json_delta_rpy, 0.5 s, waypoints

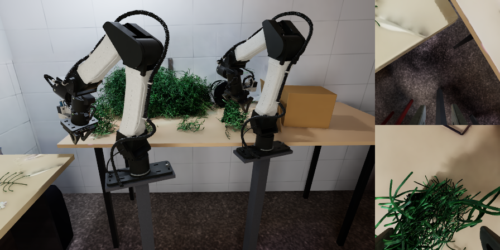R 256 -271 166, 19 -35 -92, -97 -20 -12, 93. L 205 422 130, 32 25 -91, 64 -77 1, 29. Camera -587 265 471, 88 -29 -38, -32 -95 -1

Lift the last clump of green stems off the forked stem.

{"right": {"position": {"x": 4.4, "y": 0.6, "z": -10.0}, "rotation": {"roll": 0.0, "pitch": -1.3, "yaw": -0.4}, "grip": 1.00}, "left": {"position": {"x": 12.4, "y": -151.8, "z": 10.0}, "rotation": {"roll": 0.1, "pitch": -0.4, "yaw": -15.7}, "grip": 0.36}}
